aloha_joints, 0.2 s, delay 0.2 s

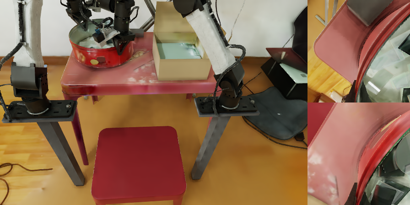R joints 51 133 115 -70 -12 -79, 261 67 68, -14 15 -98, 77 64 -1, 3. L joints -7 127 106 -61 5 38, 459 234 73, 14 -10 -99, -71 -70 -3, 4. Camera -457 0 516, 69 -8 -72, -7 -100 4
[-0.131, 2.214, 1.852, -1.059, 0.087, 0.660, 0.04, 0.894, 2.313, 2.004, -1.230, -0.201, -1.373, 0.03]

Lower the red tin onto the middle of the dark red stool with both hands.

[-0.130, 2.219, 1.950, -1.168, 0.105, 0.666, 0.00, 0.882, 2.354, 2.172, -1.379, -0.197, -1.379, 0.00]
